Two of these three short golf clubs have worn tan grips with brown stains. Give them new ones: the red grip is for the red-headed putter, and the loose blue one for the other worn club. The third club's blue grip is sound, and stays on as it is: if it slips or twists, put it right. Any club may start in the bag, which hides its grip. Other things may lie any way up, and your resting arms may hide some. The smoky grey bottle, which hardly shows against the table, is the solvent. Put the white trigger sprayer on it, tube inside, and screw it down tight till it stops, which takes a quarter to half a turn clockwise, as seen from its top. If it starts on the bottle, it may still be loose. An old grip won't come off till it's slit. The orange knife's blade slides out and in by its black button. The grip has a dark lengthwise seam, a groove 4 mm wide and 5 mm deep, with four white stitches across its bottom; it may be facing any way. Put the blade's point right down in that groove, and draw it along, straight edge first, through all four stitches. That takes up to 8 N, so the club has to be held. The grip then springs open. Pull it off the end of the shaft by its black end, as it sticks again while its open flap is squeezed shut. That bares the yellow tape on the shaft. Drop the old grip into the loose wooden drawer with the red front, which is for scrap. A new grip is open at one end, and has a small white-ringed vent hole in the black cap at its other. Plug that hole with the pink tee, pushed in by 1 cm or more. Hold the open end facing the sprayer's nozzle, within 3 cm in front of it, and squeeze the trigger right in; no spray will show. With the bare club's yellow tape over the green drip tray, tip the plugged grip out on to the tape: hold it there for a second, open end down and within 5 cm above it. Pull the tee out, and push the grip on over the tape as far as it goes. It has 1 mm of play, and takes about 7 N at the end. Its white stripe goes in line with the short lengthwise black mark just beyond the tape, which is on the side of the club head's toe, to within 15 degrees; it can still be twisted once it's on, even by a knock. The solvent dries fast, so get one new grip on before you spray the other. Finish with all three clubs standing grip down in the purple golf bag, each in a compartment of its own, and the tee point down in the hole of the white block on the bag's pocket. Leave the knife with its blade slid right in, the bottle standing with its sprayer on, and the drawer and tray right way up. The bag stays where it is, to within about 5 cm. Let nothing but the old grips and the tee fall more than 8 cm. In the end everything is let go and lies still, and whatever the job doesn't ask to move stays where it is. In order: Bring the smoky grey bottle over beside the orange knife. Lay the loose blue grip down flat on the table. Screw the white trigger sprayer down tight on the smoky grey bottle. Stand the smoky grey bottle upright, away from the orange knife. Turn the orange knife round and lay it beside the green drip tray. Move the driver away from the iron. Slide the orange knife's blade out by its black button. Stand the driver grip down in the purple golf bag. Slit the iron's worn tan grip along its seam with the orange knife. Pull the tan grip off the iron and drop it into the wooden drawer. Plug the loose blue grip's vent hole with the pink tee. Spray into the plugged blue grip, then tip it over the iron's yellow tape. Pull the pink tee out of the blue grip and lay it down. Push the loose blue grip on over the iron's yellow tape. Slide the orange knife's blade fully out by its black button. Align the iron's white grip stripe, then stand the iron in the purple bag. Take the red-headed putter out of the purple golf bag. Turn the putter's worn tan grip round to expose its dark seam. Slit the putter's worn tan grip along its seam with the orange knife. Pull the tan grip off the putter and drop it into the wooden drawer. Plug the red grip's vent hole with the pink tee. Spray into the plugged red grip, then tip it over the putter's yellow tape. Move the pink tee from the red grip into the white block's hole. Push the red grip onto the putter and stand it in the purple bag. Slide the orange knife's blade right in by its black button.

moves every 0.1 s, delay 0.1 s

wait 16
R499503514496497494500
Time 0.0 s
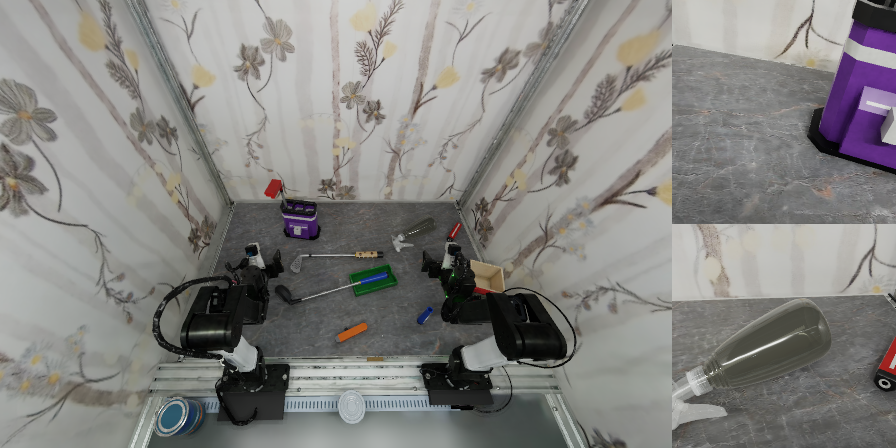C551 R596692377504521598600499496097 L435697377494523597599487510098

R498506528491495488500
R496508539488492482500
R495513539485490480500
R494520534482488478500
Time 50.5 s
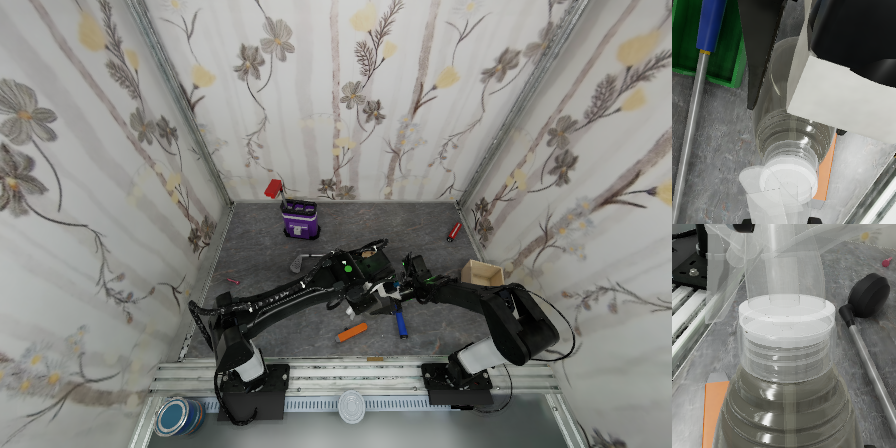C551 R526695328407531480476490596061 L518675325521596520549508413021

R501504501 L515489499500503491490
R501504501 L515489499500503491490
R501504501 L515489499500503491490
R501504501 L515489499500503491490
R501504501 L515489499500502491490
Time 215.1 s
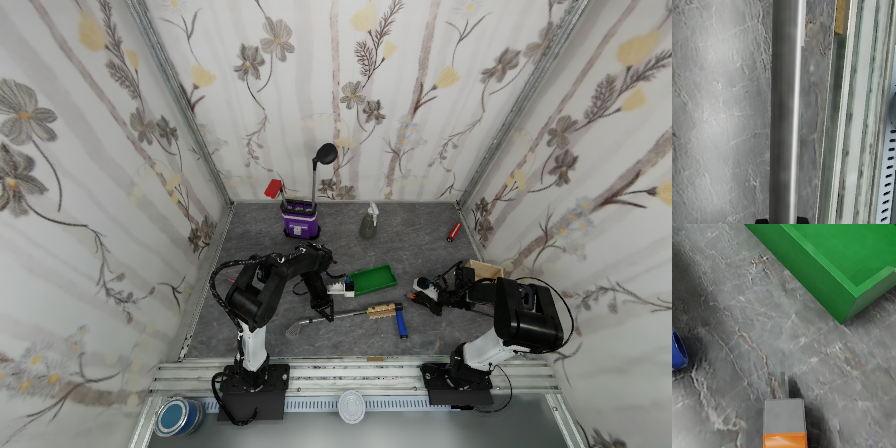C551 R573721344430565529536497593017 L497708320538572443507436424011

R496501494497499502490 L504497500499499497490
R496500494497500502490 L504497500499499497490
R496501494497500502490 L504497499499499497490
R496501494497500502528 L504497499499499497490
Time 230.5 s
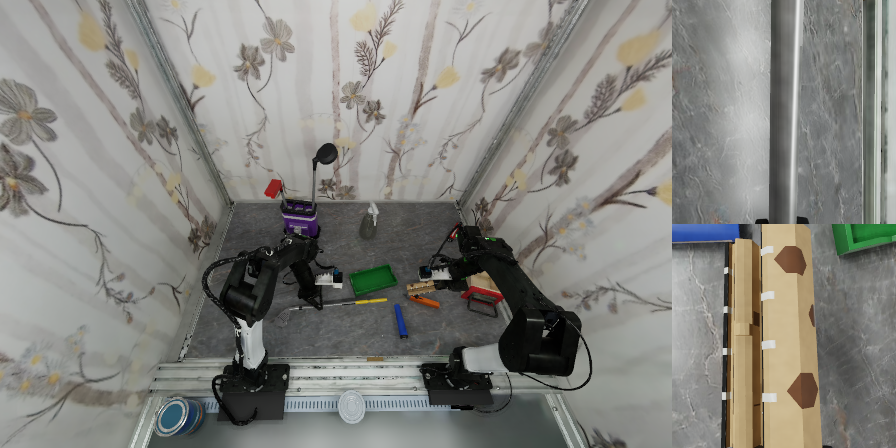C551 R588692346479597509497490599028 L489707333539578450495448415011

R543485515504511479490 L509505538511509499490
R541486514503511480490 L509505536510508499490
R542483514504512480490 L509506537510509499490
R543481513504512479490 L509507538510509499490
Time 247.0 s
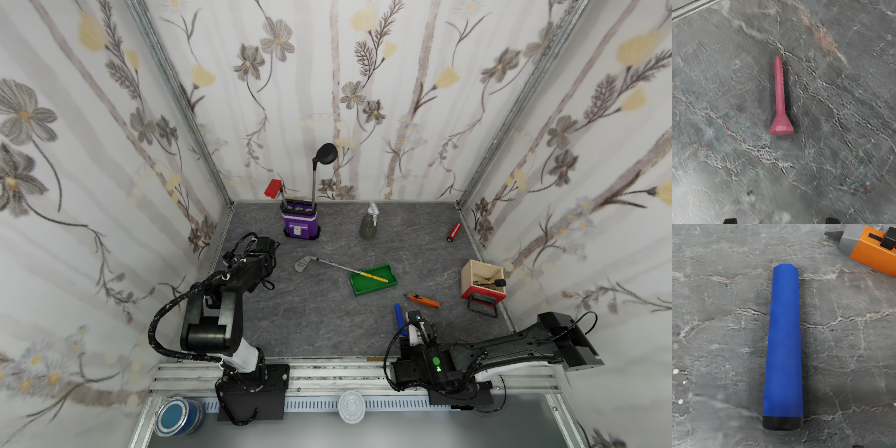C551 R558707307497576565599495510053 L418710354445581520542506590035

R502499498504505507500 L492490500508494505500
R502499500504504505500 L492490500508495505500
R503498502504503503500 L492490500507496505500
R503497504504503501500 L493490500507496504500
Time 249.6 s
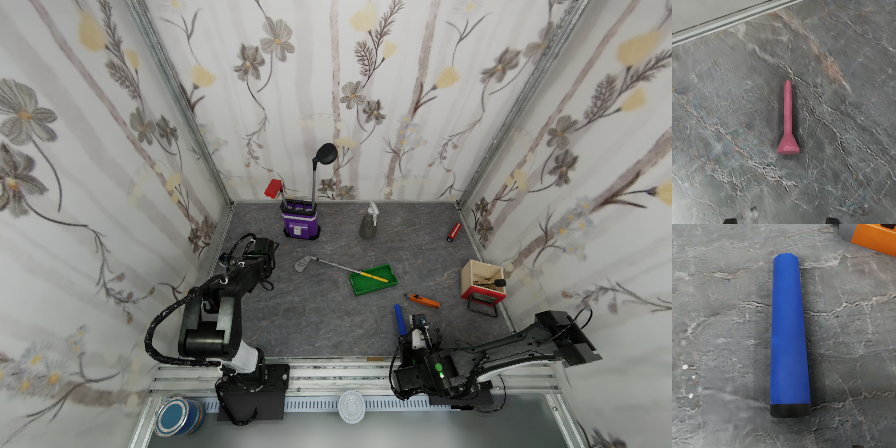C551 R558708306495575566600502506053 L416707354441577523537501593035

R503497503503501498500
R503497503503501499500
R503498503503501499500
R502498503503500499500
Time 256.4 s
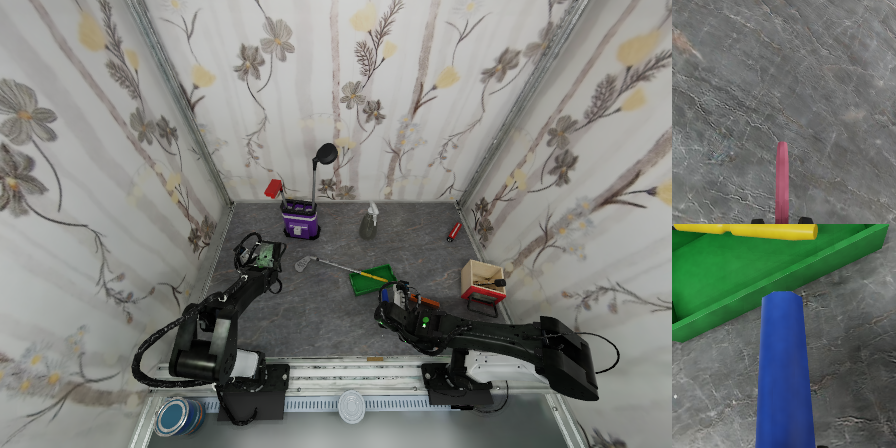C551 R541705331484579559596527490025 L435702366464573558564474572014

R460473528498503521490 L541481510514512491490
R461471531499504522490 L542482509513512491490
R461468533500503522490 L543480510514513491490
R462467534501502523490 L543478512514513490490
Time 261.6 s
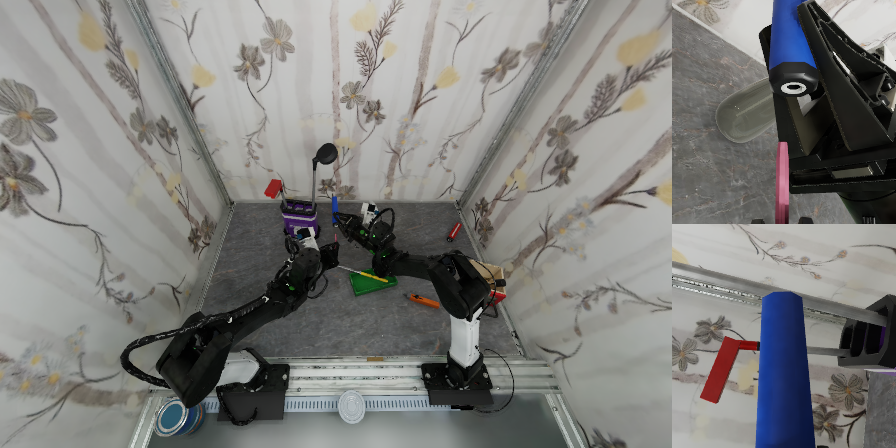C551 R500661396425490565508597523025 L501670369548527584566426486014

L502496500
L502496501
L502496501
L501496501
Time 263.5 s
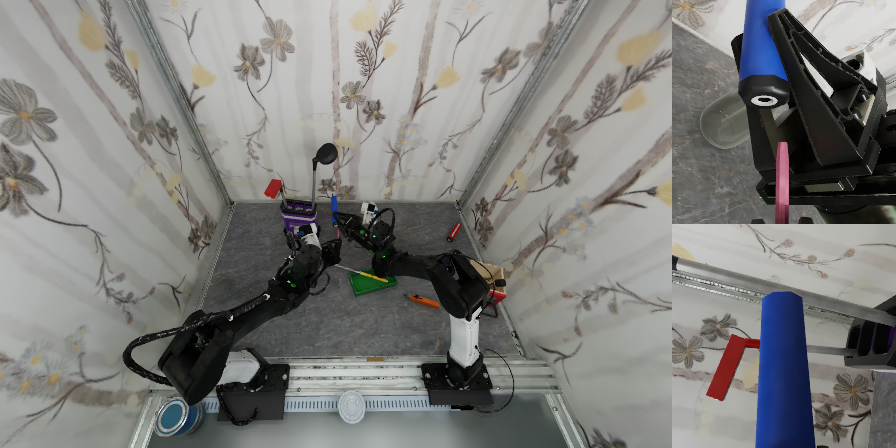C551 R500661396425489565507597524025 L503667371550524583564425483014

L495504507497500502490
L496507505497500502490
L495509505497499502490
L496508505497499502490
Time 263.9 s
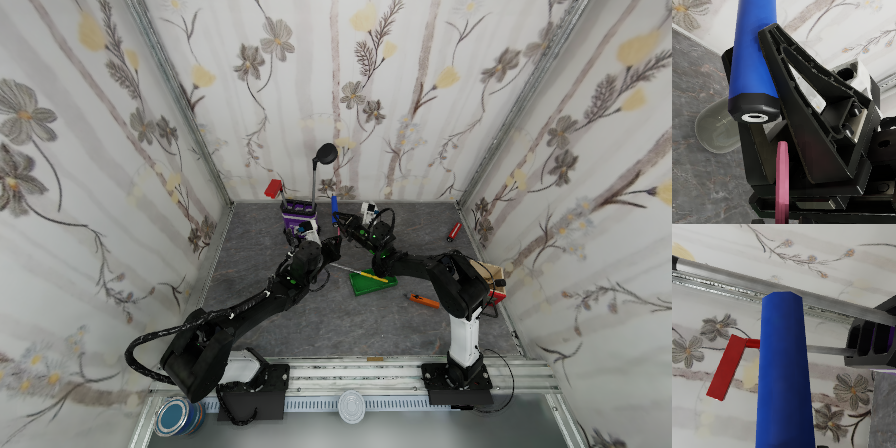C551 R500661396425489565507597524025 L503666372551524583564425483014

L495506506497499502490
L495505506498499502490
L495506505498499502490
L495508503497499502490
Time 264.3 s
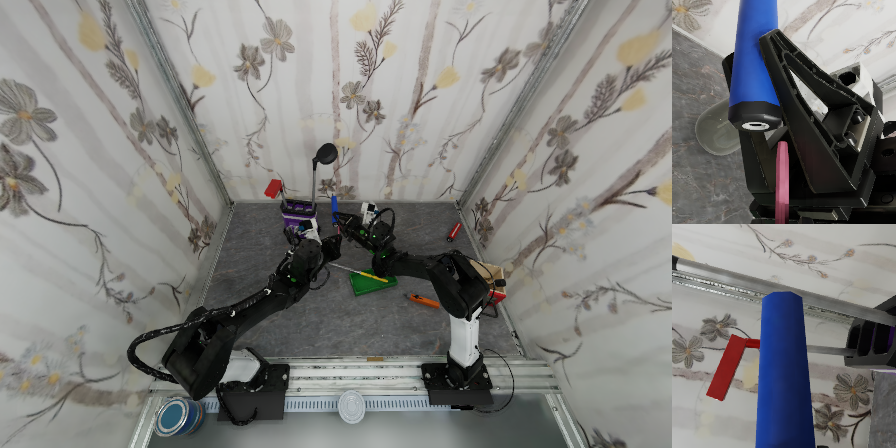C551 R500661396425489565507597524025 L503666373551524583564425483014

L495507502497499502490
L495506502497499502490
L495506502498499501490
L495506502
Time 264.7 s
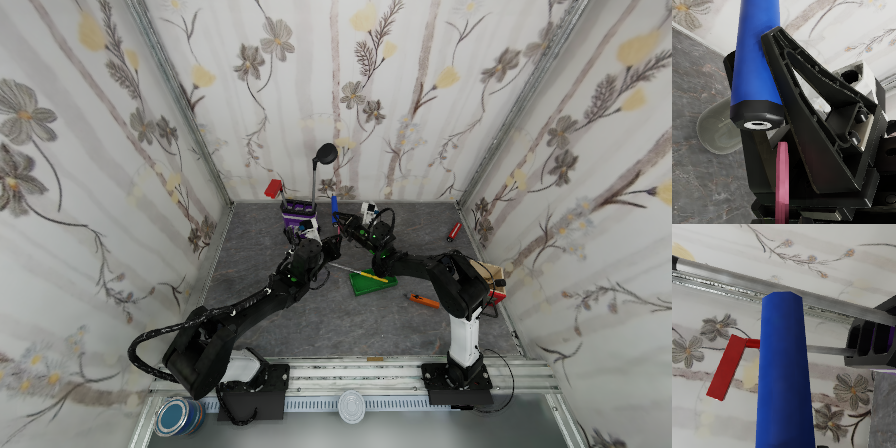C551 R500661396425489565507597524025 L504666373551525582564425483014

L495507502
L495507502498498501490
L495506502498498501490
L495506502
L495506502
L495507502
L495507502
L495506502
L495506502
L495507502
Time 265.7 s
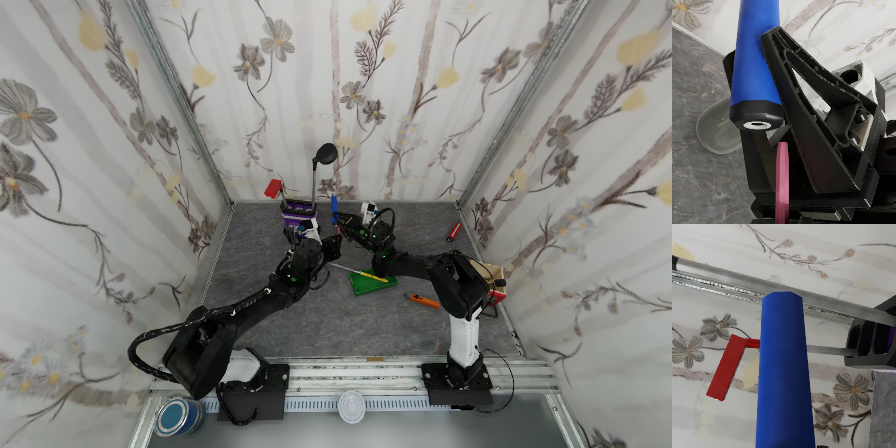C551 R500661396425489565507597524025 L503666373551525582564425483014

L496506502
L496506502
L496506502
L496506502
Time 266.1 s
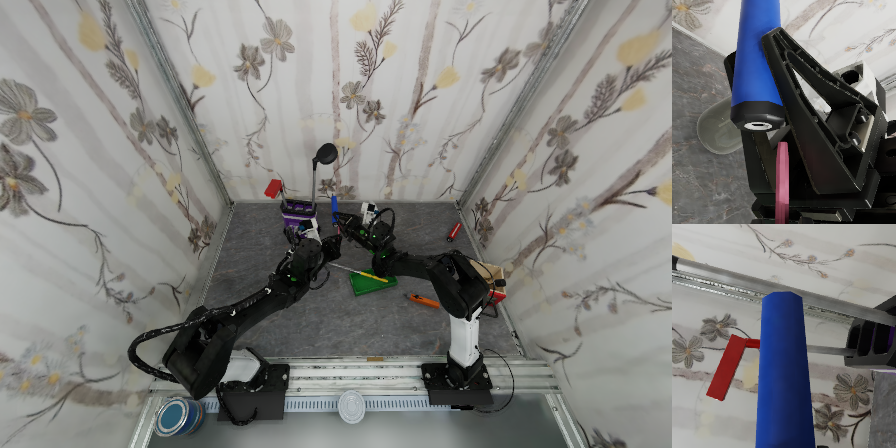C551 R500661396425489565507597524025 L503666373551525582564425483014

L496506502
L496506501
L497505500
L498504500
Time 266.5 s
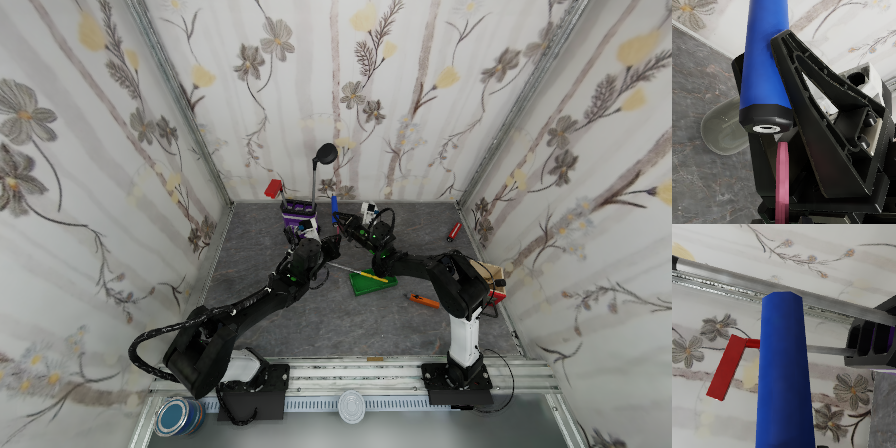C551 R500661396425489565507597524025 L503667374550526583565426484014

L499504499
L499504499
L499504499
L499503499
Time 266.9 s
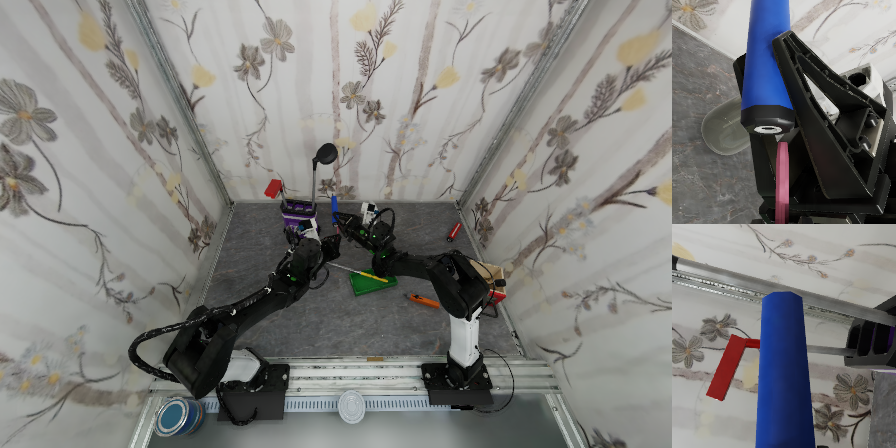C551 R500661396425489565507597524025 L503667374550526583565426484014

L499504499
L499503499
L499503499
L499503499
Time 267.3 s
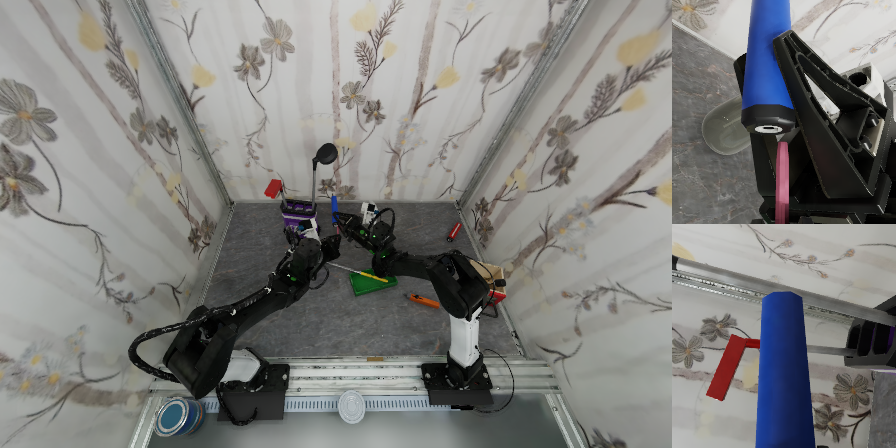C551 R500661396425489565507597524025 L503667374550526583565426484014

L499503499
L499503499
L499503499
L499503499
L499503499
L499502500
L499502500
L499502500
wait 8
L499502500
L499502500
L498503501
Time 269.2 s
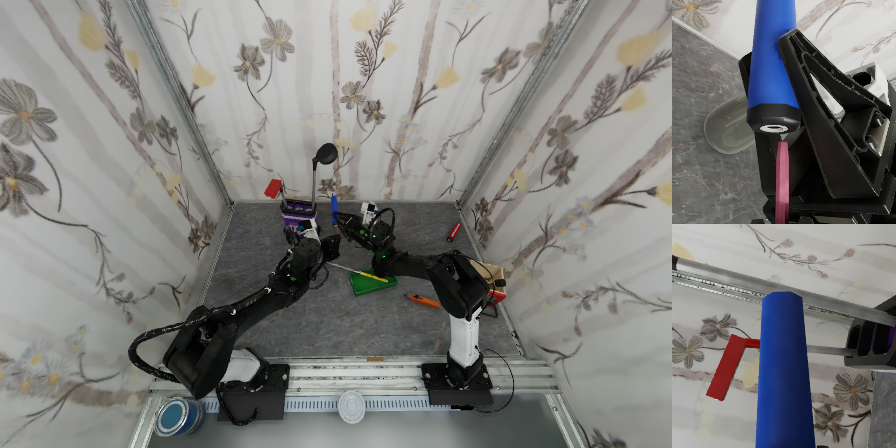C551 R500661396425489565507597524025 L502667374549527583565426485014

L499502501
L499502501
L500502501
hold
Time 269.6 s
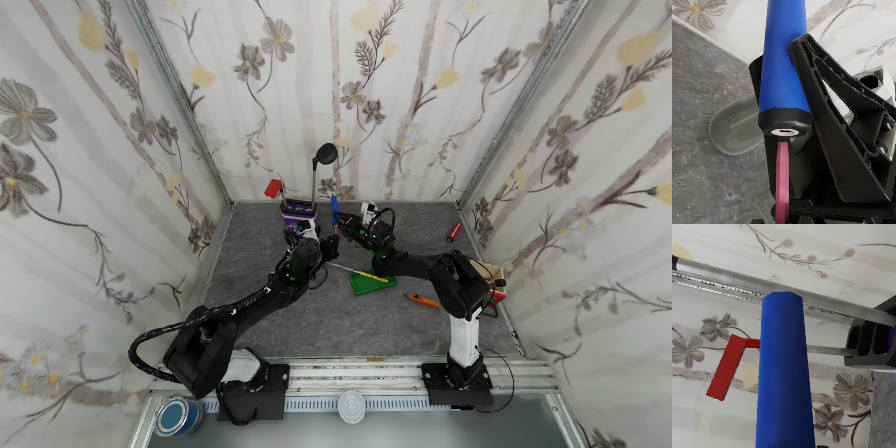C551 R500661396425489565507597524025 L501668375549527583566426486014

hold
L502499500
L502498500
L501498500
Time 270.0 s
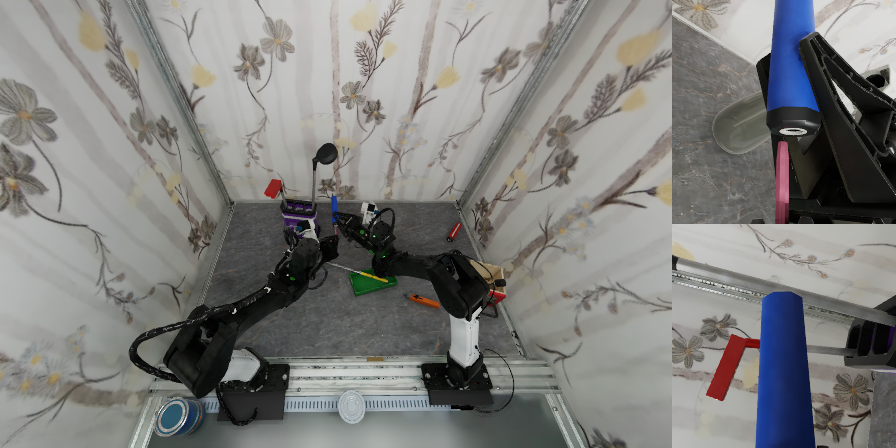C551 R500661396425489565507597524025 L501669375549528583566426486014

L501498500
L501498501
L501497500
L501497500
L501497500
L501497500
L501497500
L501497500
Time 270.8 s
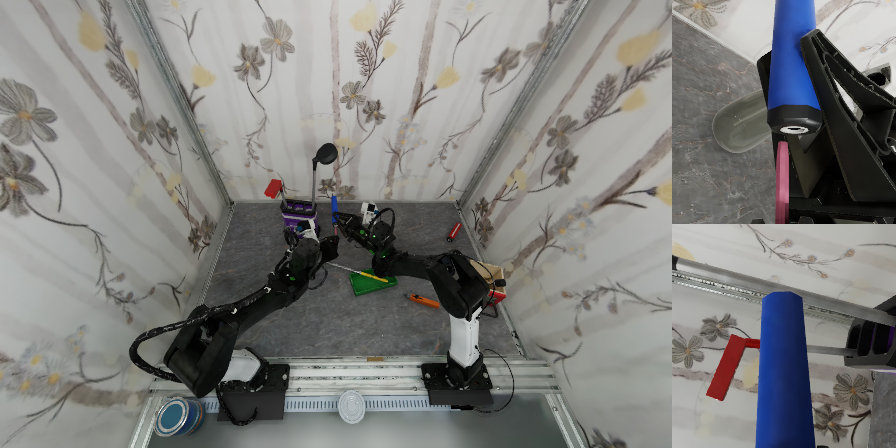C551 R500661396425489565507597524025 L501669375549528583565426486014

L501497500
hold
hold
hold
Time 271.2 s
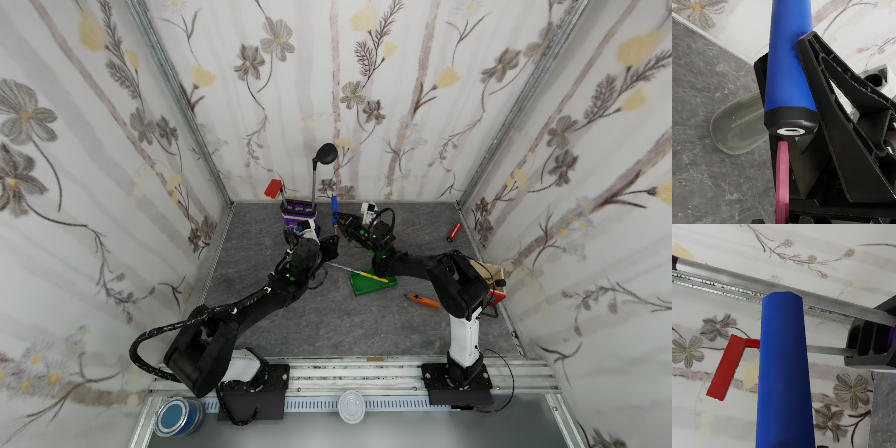C551 R500661396425489565507597524025 L501668375549527583565426486014

hold
hold
hold
hold
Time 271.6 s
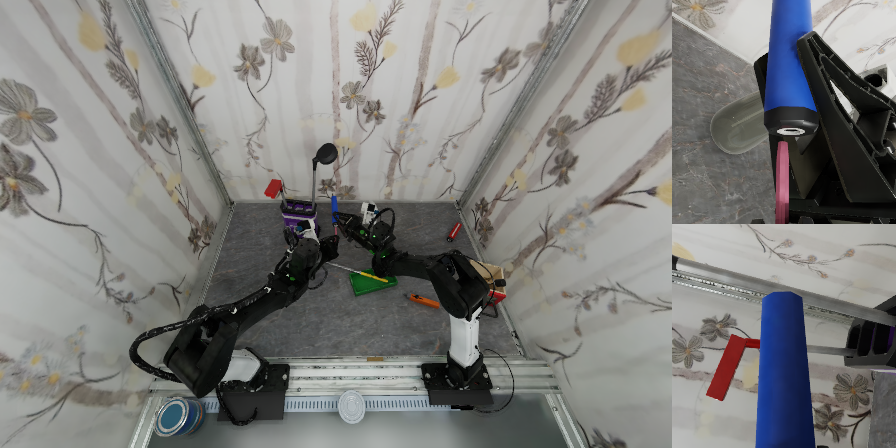C551 R500661396425489565507597524025 L501668375549527583565426486014

hold
hold
hold
hold
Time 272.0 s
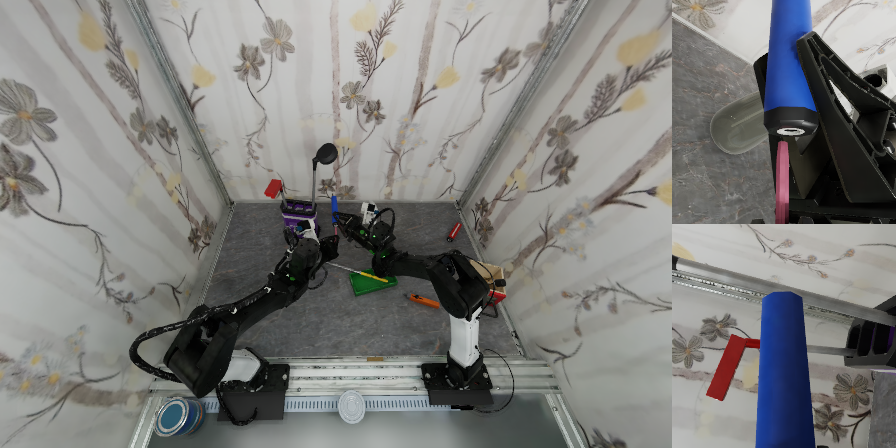C551 R500661396425489565507597524025 L501668375549527583565426486014

hold
hold
hold
hold
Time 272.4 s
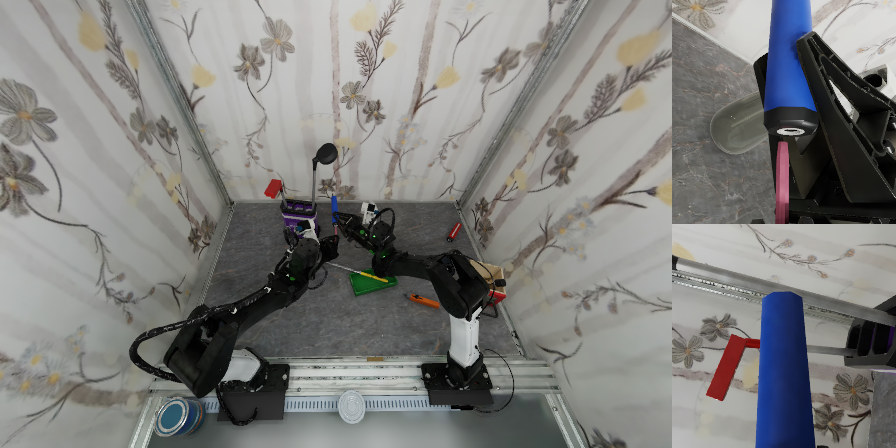C551 R500662396425489565507597524025 L501668375549527583565426485014

L501498500
L502497499
L502497499
L501497500
L501497500
L501497500
L501497500
L501497500
L501497500
L501497500
L501497500
L501497500
L501497500
L500497500
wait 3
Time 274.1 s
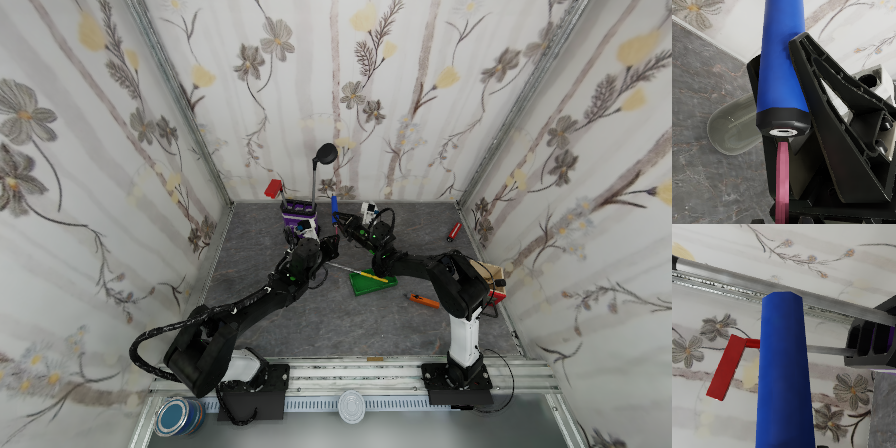C551 R500662396425489565507597524025 L502668375550527583565426485014

L499499501
L499499502
L499499503
L499500504
L499501504
L499502504
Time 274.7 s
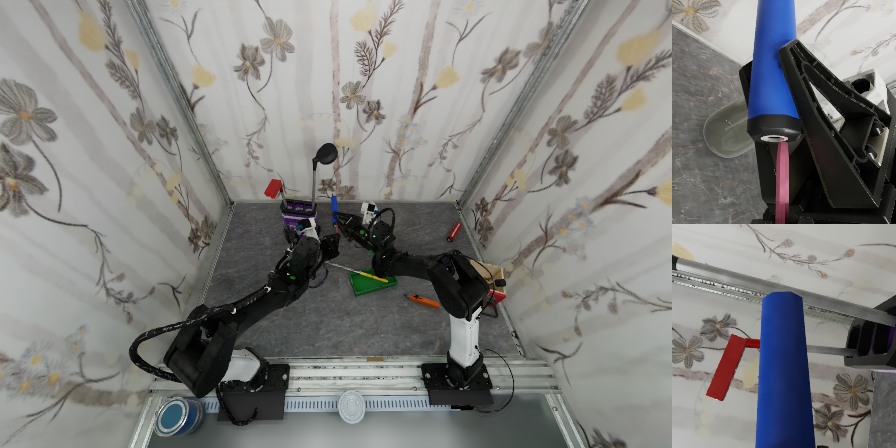C551 R500662396425489565507597524025 L502666375550525583565425484014

L499504505
L499506505
L499506505
L499506505
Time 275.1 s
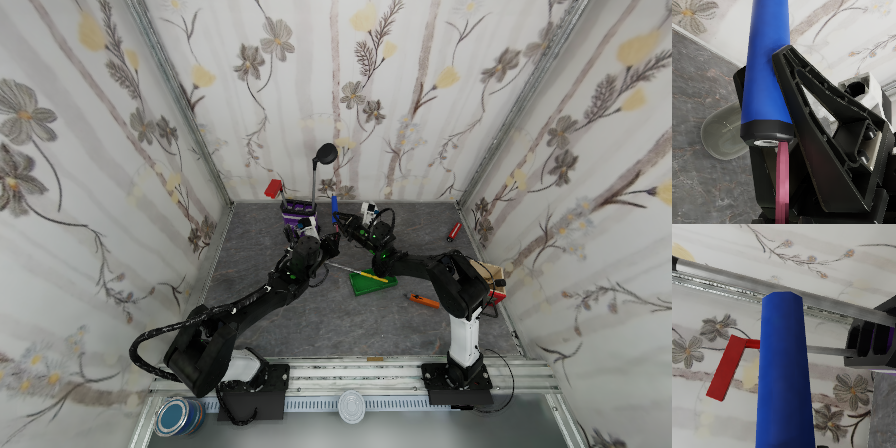C551 R500662396425489565507597524025 L502666375550526583565425484014

L498506504
L498505504
L498505504
L498505504
L498505504
L498505504
L498505504
L498504503
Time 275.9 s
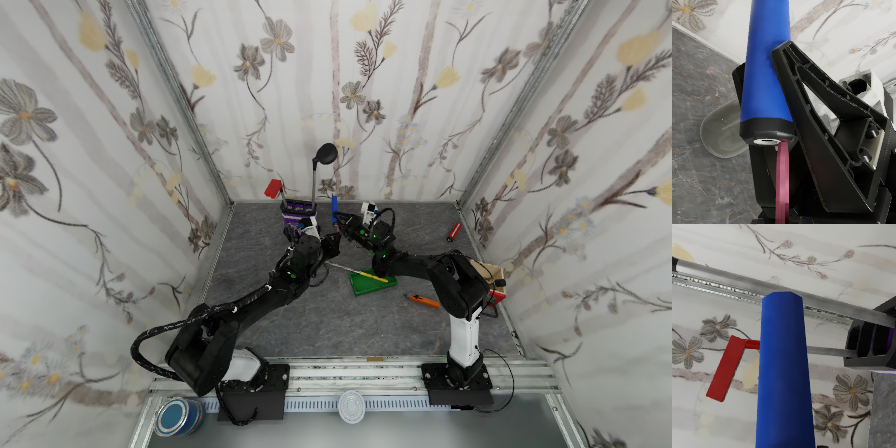C551 R500662396425489565507597524025 L503667376551526582565425484014

L497502502
L497501502
L497501502
L497501502
L497501502
L497501502
L497501502
L497501502
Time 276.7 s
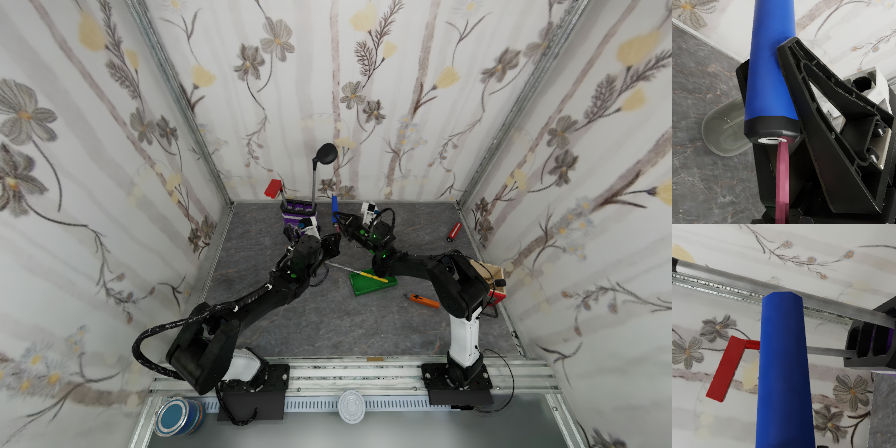C551 R500662396425489565507597524025 L503667376551527582565425484014

L497501502
L498501502
L498501502
L498500502
L498500502
L497501497
L497502494
L497503492
L497505489
L497505487
L499503484
L500499485
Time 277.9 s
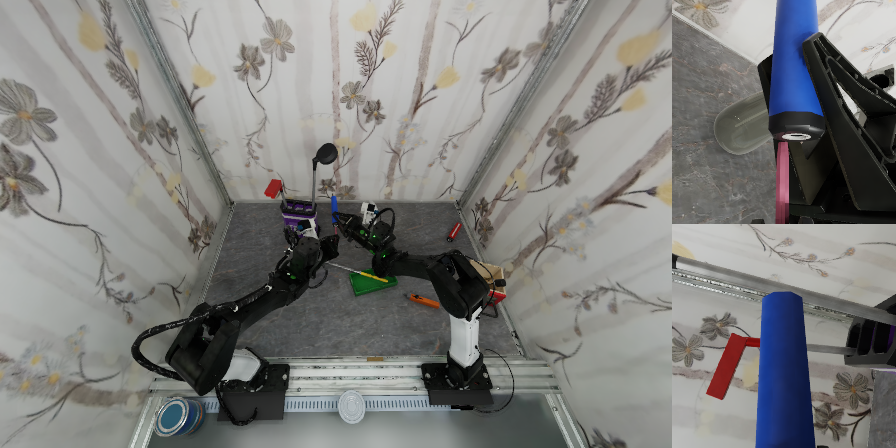C551 R500662396424489564507597524025 L500670375548529583566426487014

L502498487
L504498489501502498490
L504499490501503498490
L504499490501503498490
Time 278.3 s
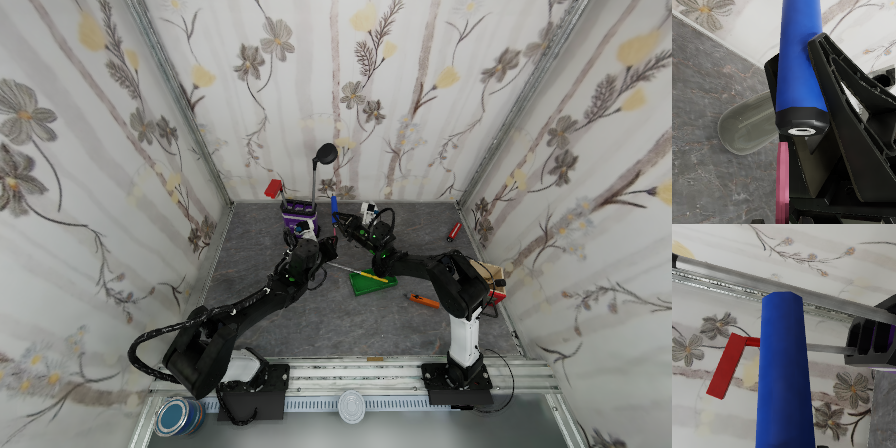C551 R500662396424489564507597524025 L500669374547528583567426487014

L504499490501503498490
L505498490500503498490
L505498490500503498490
L505498490500503498490
L504499490500503498490
L504499490500503498490
L505499490500503498490
L505498489500503498490
L505499489500503498490
L505499490500503498490
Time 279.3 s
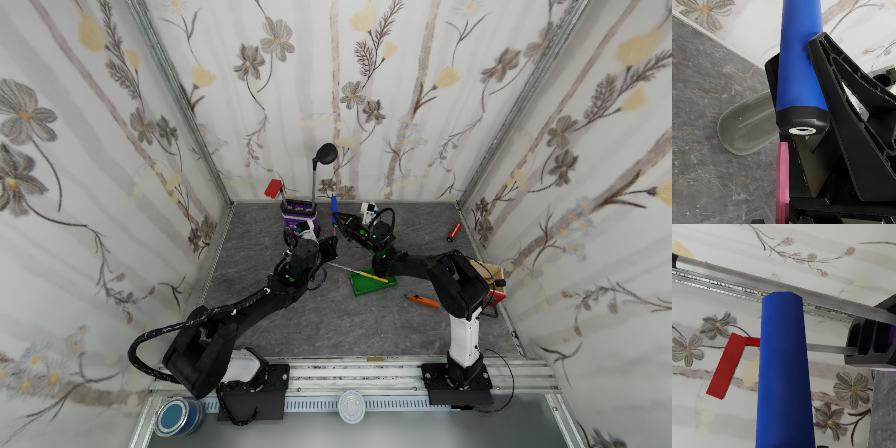C551 R500662396424489564507597524025 L500669374548528583566426487014

L504499490500503498490
L504499490500503498490
L505499490500503498490
L505499489500503498490
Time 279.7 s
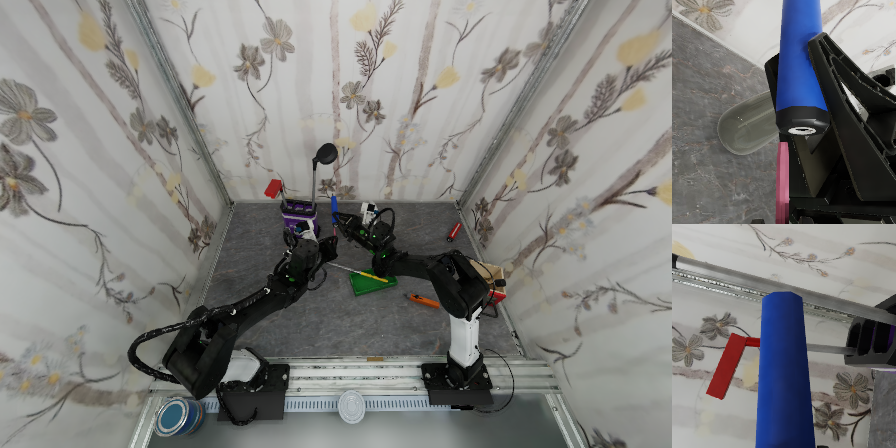C551 R500662396424489565507597524025 L500669374548528583566426487014

L505499490500503498490
L505499490500503498490
L505499490500503498490
L505499490500503498490
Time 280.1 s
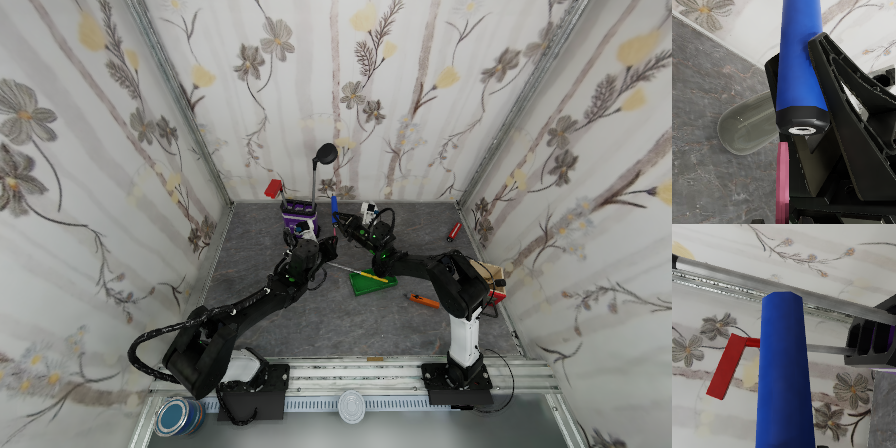C551 R500662396424489565507597524025 L500669374548528583566426487014

L504499490500503498490
L505497492500502499490
L506496495500502501490
L506497497
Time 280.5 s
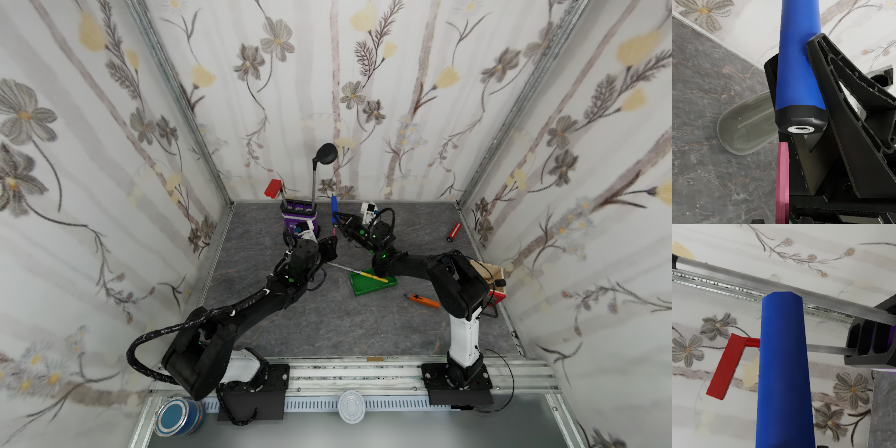C551 R500662396424489565507597524025 L500669374548528583566426487014

L506496498
L506495499
L505496500
L505497500
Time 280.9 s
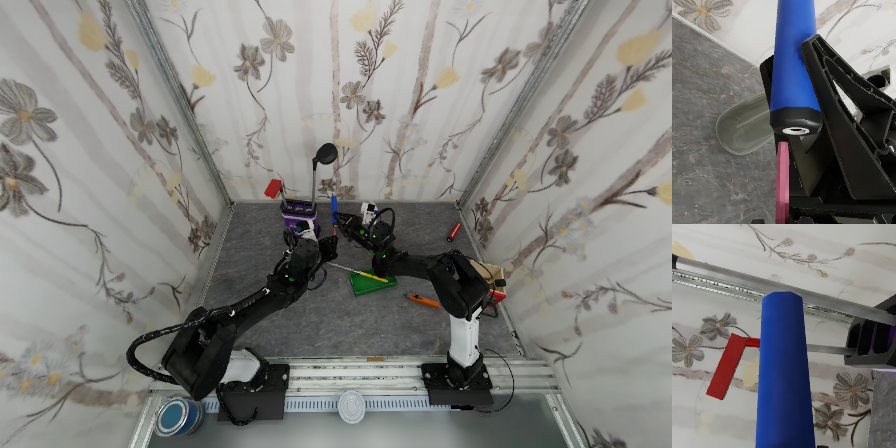C551 R500662396424489565507597524025 L500668374548528583566426486014

L505499501
L506500500
L506501499
L505501499
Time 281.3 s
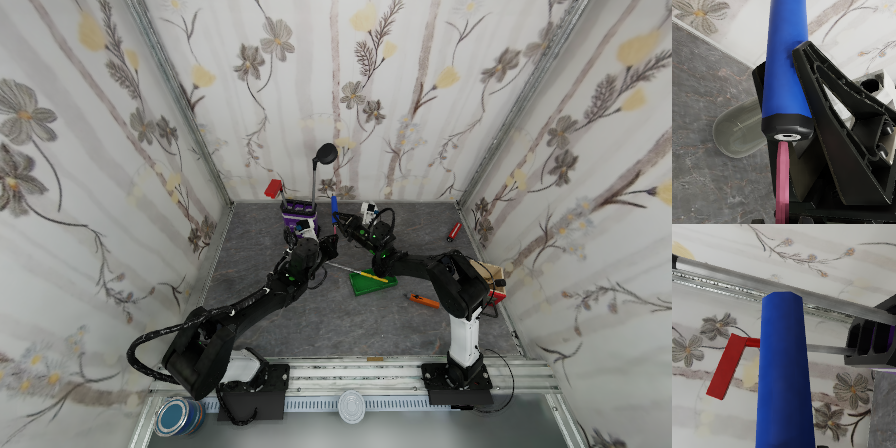C551 R500662396424489565507597524025 L500667375548527583566427486014

L505501499
L505501499
L505501499
L505502499
L504501498
L504502498
L504501498
L504501498
L504501498
L504501498
L504501498
L504501498
L504501499
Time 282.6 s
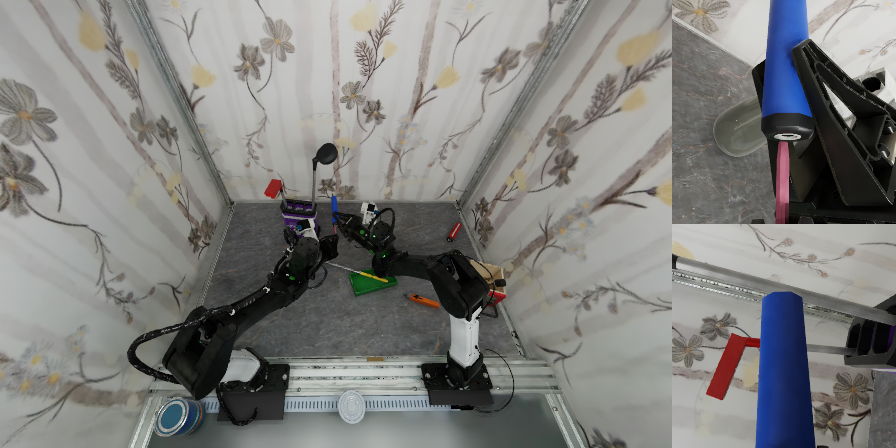C551 R500662396424489565507597524025 L501668375548528583567427486014

L503500499
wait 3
L501500501
L501499502
L501499503
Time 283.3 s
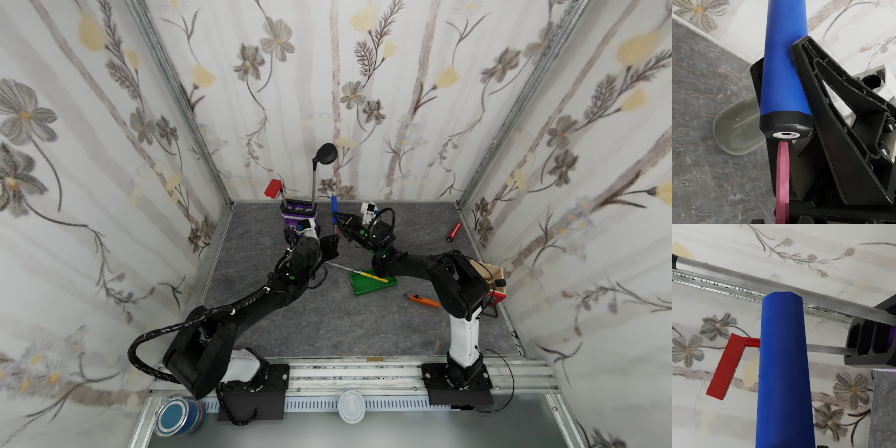C551 R500662396424489565507597524025 L501668375549528583567427486014

L500500503
L500500503
L500500503
L500500504
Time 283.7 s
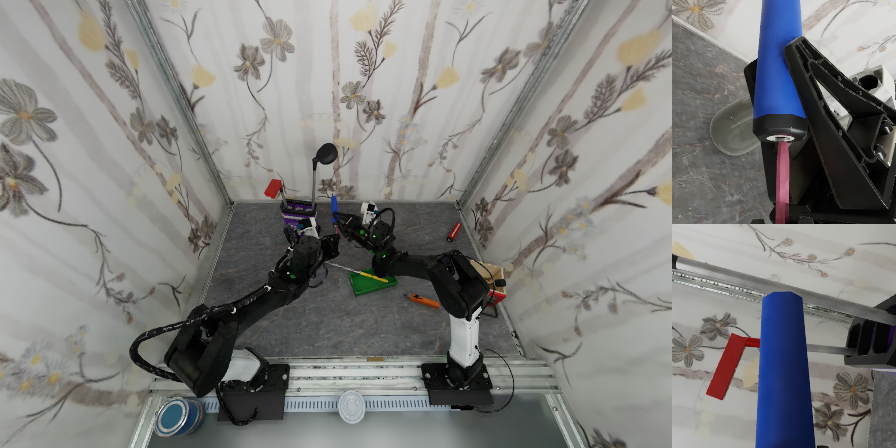C551 R500662396424489565507597524025 L502667375549528582567427485014

L499500504
L498500503
L497500503
L497500503
